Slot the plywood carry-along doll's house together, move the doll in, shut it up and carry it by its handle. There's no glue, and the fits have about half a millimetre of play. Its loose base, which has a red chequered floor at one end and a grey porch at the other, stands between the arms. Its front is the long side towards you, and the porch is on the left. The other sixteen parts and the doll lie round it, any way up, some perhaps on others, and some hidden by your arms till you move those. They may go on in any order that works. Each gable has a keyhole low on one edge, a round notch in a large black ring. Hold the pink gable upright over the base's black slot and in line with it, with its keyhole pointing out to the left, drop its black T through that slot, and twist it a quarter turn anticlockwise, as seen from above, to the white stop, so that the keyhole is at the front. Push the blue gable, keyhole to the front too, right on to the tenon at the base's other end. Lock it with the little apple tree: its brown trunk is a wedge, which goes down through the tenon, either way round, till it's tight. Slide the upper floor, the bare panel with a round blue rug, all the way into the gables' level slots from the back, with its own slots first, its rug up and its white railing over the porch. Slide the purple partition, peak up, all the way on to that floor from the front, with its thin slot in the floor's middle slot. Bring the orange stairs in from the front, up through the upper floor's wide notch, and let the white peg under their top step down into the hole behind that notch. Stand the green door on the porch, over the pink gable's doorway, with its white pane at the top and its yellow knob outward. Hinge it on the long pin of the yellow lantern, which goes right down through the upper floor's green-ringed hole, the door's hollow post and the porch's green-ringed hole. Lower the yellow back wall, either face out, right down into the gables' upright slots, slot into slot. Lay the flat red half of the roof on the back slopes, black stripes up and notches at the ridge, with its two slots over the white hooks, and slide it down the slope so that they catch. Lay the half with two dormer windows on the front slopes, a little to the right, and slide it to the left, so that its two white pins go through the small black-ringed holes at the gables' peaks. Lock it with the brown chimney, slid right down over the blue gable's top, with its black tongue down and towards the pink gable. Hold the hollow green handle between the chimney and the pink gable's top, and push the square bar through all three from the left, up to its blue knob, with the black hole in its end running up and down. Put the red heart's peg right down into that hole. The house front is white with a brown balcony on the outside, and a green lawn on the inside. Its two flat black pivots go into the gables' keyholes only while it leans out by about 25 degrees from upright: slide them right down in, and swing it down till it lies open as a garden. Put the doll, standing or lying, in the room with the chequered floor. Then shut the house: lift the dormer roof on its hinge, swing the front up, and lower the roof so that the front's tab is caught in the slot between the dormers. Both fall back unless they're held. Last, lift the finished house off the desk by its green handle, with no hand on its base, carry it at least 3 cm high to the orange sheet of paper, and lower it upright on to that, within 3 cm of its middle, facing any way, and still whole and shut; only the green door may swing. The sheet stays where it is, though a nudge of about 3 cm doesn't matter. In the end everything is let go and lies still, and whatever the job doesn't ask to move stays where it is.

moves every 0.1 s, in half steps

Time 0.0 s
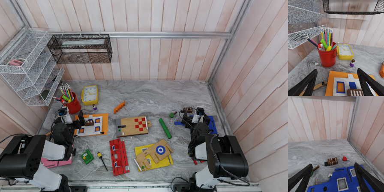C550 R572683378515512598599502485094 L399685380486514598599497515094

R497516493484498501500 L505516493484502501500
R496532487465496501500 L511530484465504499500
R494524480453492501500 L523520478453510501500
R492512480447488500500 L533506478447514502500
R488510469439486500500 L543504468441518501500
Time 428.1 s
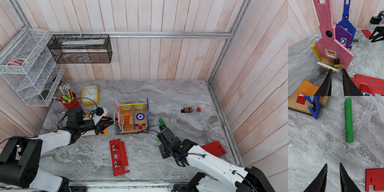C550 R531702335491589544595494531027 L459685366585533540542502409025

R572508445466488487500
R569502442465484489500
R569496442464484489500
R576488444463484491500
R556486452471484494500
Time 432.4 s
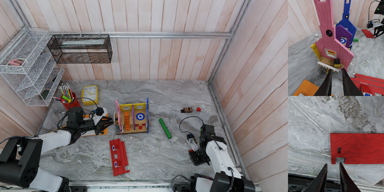C550 R569710319499600501596501529027 L459685366585534540542502409025

R502520509
R502514509
R501514506500500500500
R501514504
R500518500498500500500
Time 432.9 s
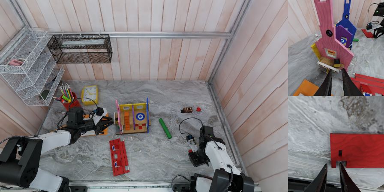C550 R569713318499600500596501530027 L459685366585534540542502409025

R500512500
R501508504
R502504509
R502504509
R501502506
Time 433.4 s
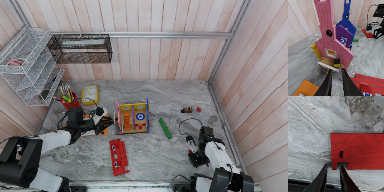C550 R569714318499600500596501530027 L459685366585534540542502409025

R501502506
R501502504
R503502505
R502500502
hold
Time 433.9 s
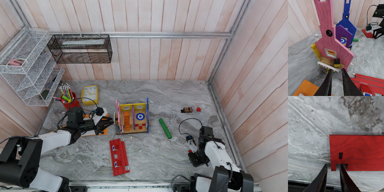C550 R569715319499600500596501530027 L459685366585534540542502409025

hold
hold
R502500500500500500473
R502500500500500500473
R500500500500500500490
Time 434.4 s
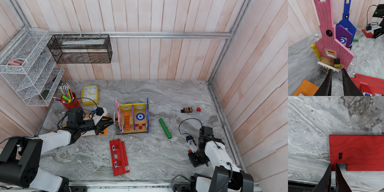C550 R569715319499600500596501529010 L459685366585534540542502409025

R500500500500498500491
R500500500500498500491
R500500500500500500491
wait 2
R496478487493500503491 L494486499502492502500
R491458474487500504491 L487474495503486507500
R485420483490502510491 L498440491516476503513
R480392496495502513491 L513412486530468502513
R472372519502506519491 L527398475536466493507
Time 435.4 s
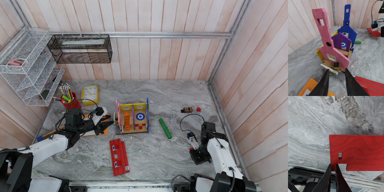C550 R568703319496600499596504529010 L460676364580532550550511414037

R460364527505508525491 L529390475542464484500
R454366538511514529491 L522384482543462476500
R448370547516518532491 L519378487545462470500
R444380558522524535491 L514370493545464466500
R441386570526528536491 L511366494546464462500
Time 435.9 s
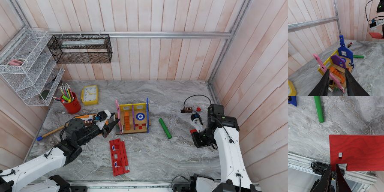C550 R563678331483598514597513522010 L469657357575508566563524426037

R438390577529530538491 L509364496545464460500
R437392583533530541491 L507360493545464458500
R435394583532530543491 L509356496543462458500
R434392587534528543491 L515352499541460455500
R432390586534526545491 L529352500540460455500
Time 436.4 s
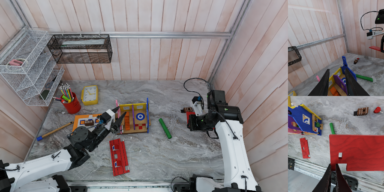C550 R552660345468588535595531509010 L479638354564479574577526441037

R430386586535524550491 L535358497535460456500
R434390575531520549491 L535386499526466462500
R436394567530516547491 L531408500519472467500
R444404558527512540491 L520430502511478474500
R443402552526508542491 L515448509508486481500
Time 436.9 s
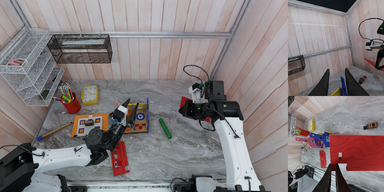C550 R542646354455575549586550503010 L490624354549462578587520454037

R442396548526506542491 L512458511507492487500
R444398544525504540491 L507466514506496491500
R441392539524502542491 L505472507504498493500
R440390537524500543491 L500478502503498495500
R445394532524500542491 L496480499503498495500
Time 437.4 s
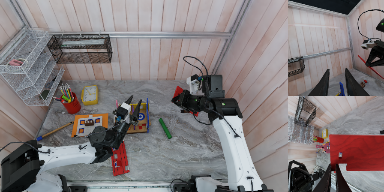C550 R533634360443560556574568503010 L493620355547459579588517456037

R442388527524496542491 L496484499
R438382522524494543491 L496484501
R444384517524494542491 L496484501
R440382513524492543491 L496484499
R440380506522490545491 L496490499
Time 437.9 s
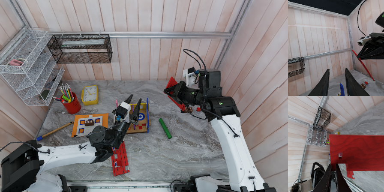C550 R522621363430542558555583506010 L493619355545458579589516457037

R446386504522490541491 L498494500
R443382499524486543491
R442378495523484547491
R449390492522486541491
R446392485522484543491
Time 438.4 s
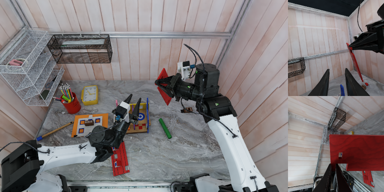C550 R512608363419522555534593512010 L493618355545457578589515457037

R443392480521482547491
R454410483519484538491
R456416475520482543491
R455420471523482547491
R452448464521482547491
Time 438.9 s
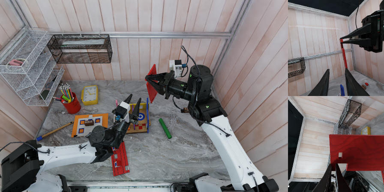C550 R503602361413505549513598514010 L493618355545457578589515457037

R461456462524486543491
R480448466526494536491
R494442470527498528491
R503444476526502522491
R506456479523502517491
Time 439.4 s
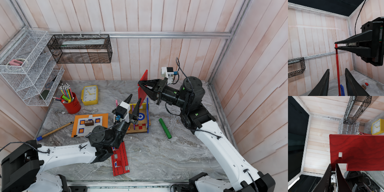C550 R495605358410492542498599514010 L493618355545457578589515457037

R504464480520502514491
R503468482516502511491
R503468482516502509491
R503470482516502509491
R503470482516500509491
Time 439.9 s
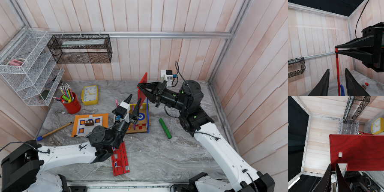C550 R495608357410492542497599513010 L493618355545457578589515457037

R503468484516500509491
R505460485518502510491
R505456485518502510491
R505456485518502510491
R505456485518502510491
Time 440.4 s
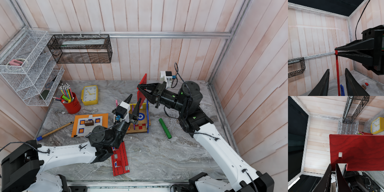C550 R495609357410491542497599513010 L493618355545457578589515457037

R505456485518502510491
R505460485517500507491
R504470491513500507491
R503482496507500504491
R500494500
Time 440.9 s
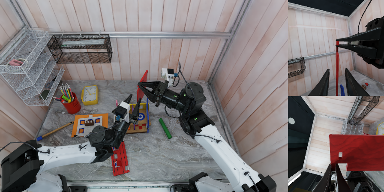C550 R495604355410484542493598521010 L493618355545457578589515457037

hold
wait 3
L503498505
L504496509502498502500
L508494512
L507494514
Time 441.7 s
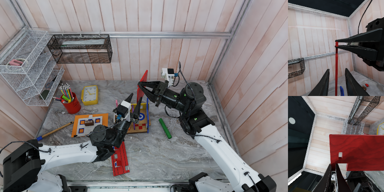C550 R495604355410484542493597521010 L494617356545457578589515458037

L507496518
L506496520
L509496518
L511496516
L508498512
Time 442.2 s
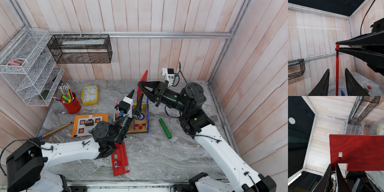C550 R495604355410484542493597521010 L495615359543457579590516459037

L507496514
L507494516
L507496514
L507500507
L505504503
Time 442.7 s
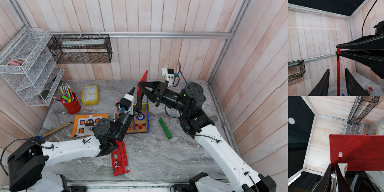C550 R495604355410485542493598521010 L495614361543457579590516460037

L504504503
L504504503
L502502502
hold
hold
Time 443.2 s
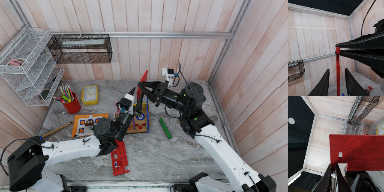C550 R495604355410485542493598521010 L496615361544457579590517459037

hold
L500500500500500500462
L500500500500500500462
L500500500500500498485
L498500500500500498495
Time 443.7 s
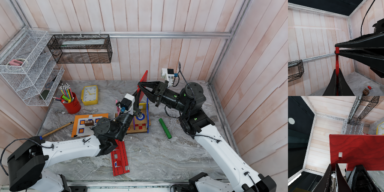C550 R495604355410485542493598521010 L496615361545457578589517458006

L498500500500500498495
L498500500500500500495
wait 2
R500498500500500500518
R500498500500500500518
R500500498500498500515
R499502496
R514510489500498498500 L500502500
R530516482501496494500 L502504500
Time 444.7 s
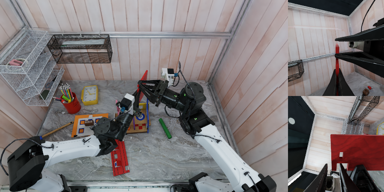C550 R496604355410485542493598521026 L496615362545457578589517458006

R542526492509500484500 L505510503496498507495
R550536504516504471500 L511514506495498515495
R540554526522506460500 L515518515492496529495
R528566542523506454500 L518516520490496541495
R520568555528504451500 L512502523490494549495
